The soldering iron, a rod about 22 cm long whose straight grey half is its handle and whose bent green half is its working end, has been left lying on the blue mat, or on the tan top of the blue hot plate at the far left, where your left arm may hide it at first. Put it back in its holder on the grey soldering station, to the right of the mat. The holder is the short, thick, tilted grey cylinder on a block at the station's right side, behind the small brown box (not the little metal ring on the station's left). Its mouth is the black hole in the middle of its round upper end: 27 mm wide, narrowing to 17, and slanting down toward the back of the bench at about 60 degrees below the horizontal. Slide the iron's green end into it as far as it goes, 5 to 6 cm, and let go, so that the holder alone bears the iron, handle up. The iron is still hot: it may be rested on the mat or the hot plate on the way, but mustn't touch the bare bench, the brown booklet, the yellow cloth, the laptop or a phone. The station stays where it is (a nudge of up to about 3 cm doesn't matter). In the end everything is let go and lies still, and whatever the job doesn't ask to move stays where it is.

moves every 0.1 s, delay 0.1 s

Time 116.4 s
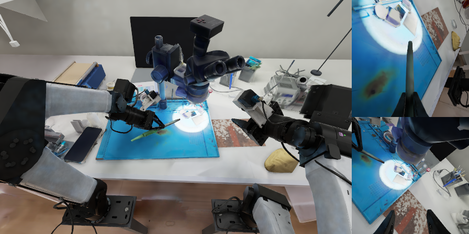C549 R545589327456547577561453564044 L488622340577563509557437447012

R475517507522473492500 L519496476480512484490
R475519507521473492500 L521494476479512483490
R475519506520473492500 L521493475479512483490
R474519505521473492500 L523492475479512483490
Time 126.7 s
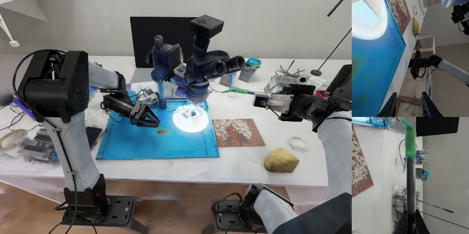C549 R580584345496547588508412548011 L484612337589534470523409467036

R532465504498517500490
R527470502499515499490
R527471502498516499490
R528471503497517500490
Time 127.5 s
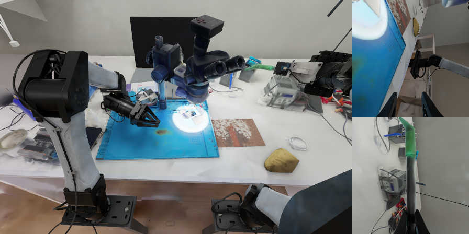C549 R595566350517548586516412545011 L484612337589534470523409467036

R533466508498519499490
R527472506499516499490
R528475505498517499490
R531478507497518499490
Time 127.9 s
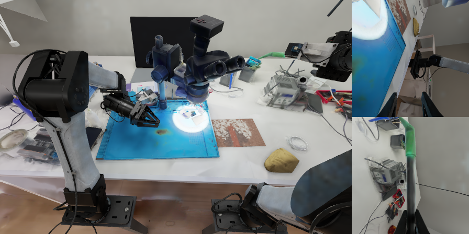C549 R603557354528548583520412544011 L484612337589534470523409467036

R536473511497520498490
R530479507498517498490
R532486506497518498490
R536492506495520498490
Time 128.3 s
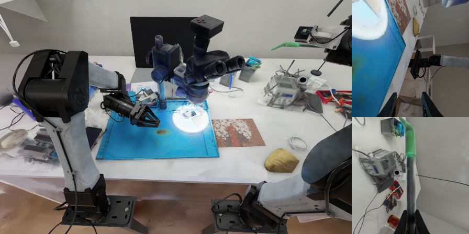C549 R612551359539550578525413543011 L484612337589534470523409467036

R541491511495521497490
R544498512494522496490
R544505509493522496490
R544508508492521496490
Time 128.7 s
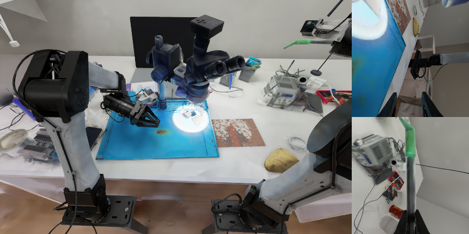C549 R623552365551553568529415544011 L484612337589534470523409467036

R533503503494517496490
R532505502495516496490
R533508501495516496490
R538511505494517495490
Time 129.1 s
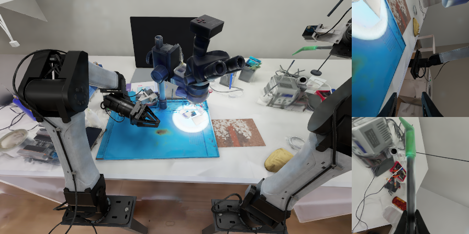C549 R633557369560557557534418547011 L484612337589534470523409467036

R533510504495515496490
R532515501494514496490
R533516499494514496490
R536517500495514495490
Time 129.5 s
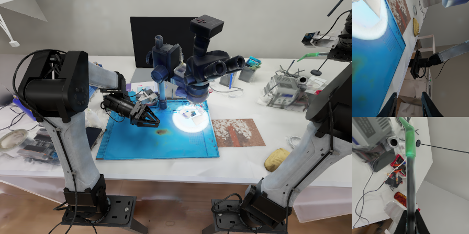C549 R642564373565560547537421550011 L484612337589534470523409467036

R532512498496513496490
R532515496496512496490
R530511496497511496490
R528510496498510496490
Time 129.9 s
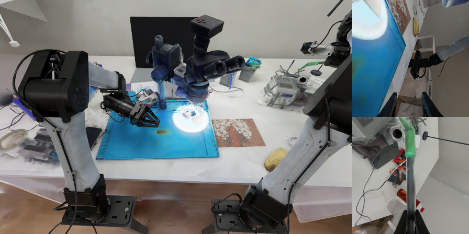C549 R649573375568562538540425552011 L484612337589534470523409467036

R527509497499509496490
R523505496499508496490
R520501497500507495490
R518497498501506495490
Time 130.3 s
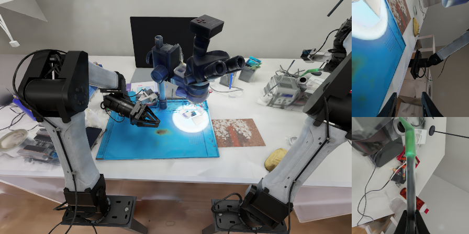C549 R654580375569565533542427554011 L484612337589534470523409467036

R517496498501506495490
R517498497501506495490
R517499497500506495490
R517499497500506495490
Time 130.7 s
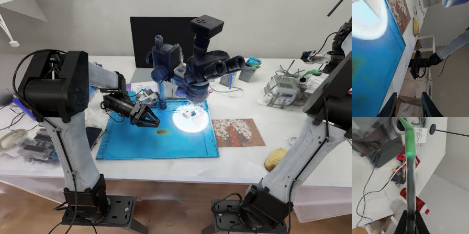C549 R656581376569564533542427553011 L484612337589534470523409467036

R516501497500505496490
R515499496500505496490
R513496495500505496490
R512493495500505496490
